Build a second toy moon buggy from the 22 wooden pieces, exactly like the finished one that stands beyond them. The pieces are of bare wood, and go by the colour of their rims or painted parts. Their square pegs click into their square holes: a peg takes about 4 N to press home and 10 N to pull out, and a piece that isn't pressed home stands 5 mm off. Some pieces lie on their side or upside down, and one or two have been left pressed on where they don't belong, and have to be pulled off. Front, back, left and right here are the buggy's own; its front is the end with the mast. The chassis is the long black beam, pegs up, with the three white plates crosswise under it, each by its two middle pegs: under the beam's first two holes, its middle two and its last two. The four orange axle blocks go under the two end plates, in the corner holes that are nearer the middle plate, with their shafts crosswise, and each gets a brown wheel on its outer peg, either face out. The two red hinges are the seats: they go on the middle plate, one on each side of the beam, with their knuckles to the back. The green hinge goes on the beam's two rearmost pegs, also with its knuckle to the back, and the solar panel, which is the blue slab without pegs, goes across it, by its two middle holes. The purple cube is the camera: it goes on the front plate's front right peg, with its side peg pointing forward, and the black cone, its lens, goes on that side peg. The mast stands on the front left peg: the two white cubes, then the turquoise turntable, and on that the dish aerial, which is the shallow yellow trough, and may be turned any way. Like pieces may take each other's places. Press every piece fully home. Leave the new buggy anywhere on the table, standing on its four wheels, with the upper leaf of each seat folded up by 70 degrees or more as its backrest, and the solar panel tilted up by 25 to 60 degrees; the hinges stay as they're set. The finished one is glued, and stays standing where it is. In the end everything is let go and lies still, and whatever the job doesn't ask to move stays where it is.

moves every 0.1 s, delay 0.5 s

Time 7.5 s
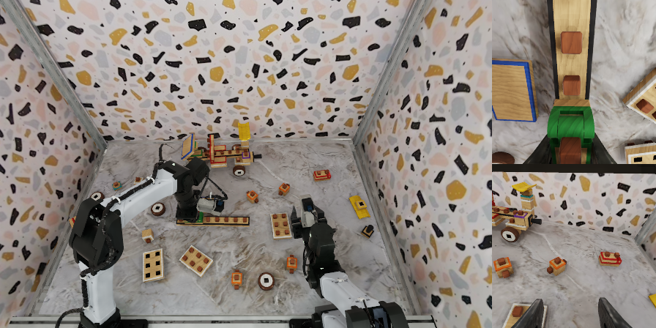C550 R532687364488518598597479516054 L447700368504600504498504400031

R481467481516496478500 L536460494486453467490
R482463483516497482500 L537460496484454465490
R486464484515498486500 L537458498480455465490
R489465485514499489500 L536456498477457464490
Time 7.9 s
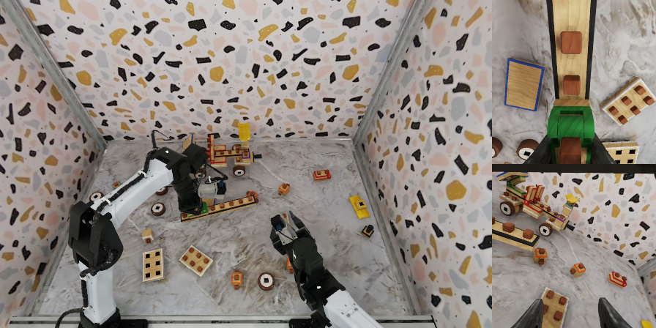C550 R516685352475519595580449531054 L453691364518598497530492405031

R492468487512499492500 L535451497473461464490
R493470488511500494500 L533448494471464463490
R495472491510500496500 L529446492469469465490
R496474492509500497500 L526445490468474466490
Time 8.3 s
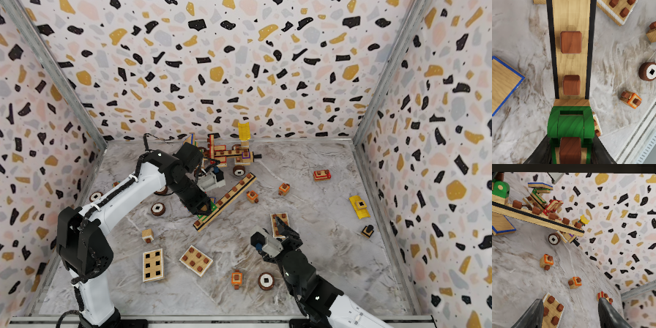C550 R508679345468512594564429530054 L462686360544590495563465431031

R498474495507501500500 L521446491472480470490
R498475496506501502500 L516449491475485473490
R497474495506500503500 L511454493482490478490
R496475494506500502500 L508458495488494481490
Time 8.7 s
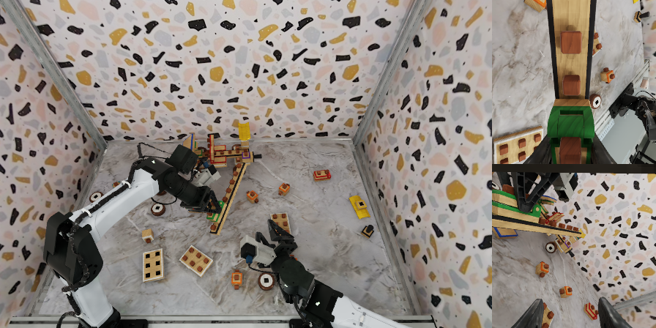C550 R504675340465507593554420526054 L470680356568573492569432475031

R492474491508498501500 L505463498495497485490
R490471489509498500500 L503468500500499488490
R480473493510497499500 L501471500503500491490
R471475497510497499500 L500473500505500492490
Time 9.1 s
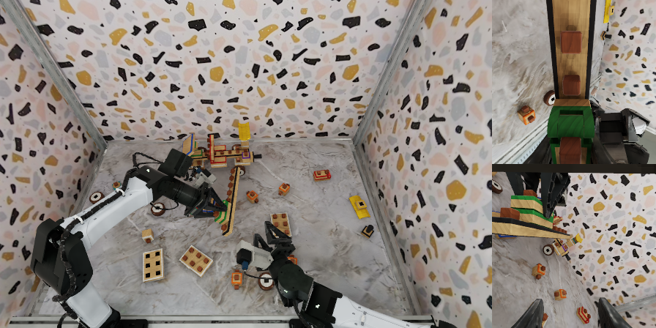C550 R502672339464505593550417523054 L475673353583555488556418512031

R470484510508498500500 L499474500506501492490
R473488519506499504500 L499474501506501492490
R481485522505500508500 L499477501506501493490
R484478520506499512500 L500485500504501495490
